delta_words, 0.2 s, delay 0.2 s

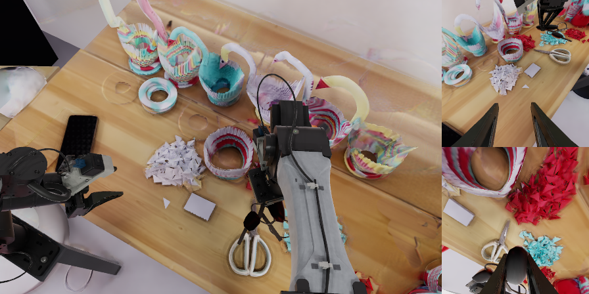R 105 672 202, -2 100 3, 96 2 28, 29. L -213 636 212, 75 59 30, 32 7 -94, 52. Camera 778, 0 91 41, 100 0 0

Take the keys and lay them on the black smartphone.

R left 54 up 1 away 17 cw 16 tipright 1 close 14 L left 1 up 8 near 12 tipaway 1 ccw 16 tipright 8 close 2
